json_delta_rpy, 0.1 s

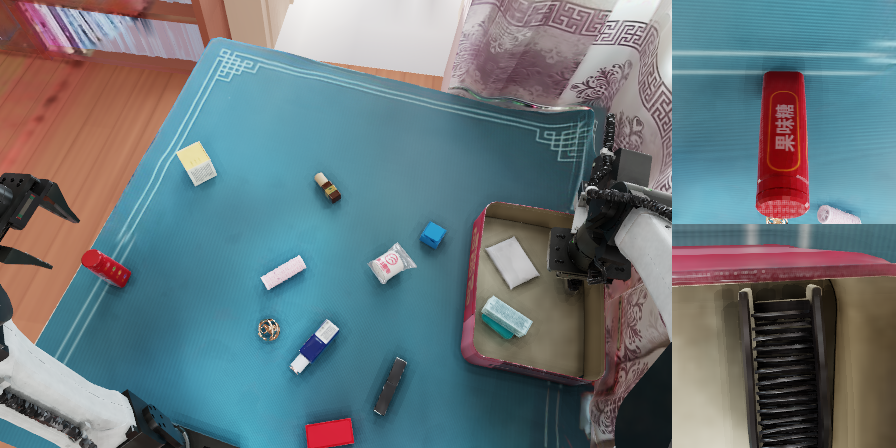R 430 -271 28, 13 -22 -97, 7 -97 23, 25. L 204 456 131, 2 -37 -93, 100 2 1, 67. Camera 94 18 699, 40 13 -91, 30 -95 0

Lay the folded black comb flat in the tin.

{"right": {"position": {"x": 0.2, "y": -0.2, "z": 0.3}, "grip": 0.19}, "left": {"grip": 0.72}}
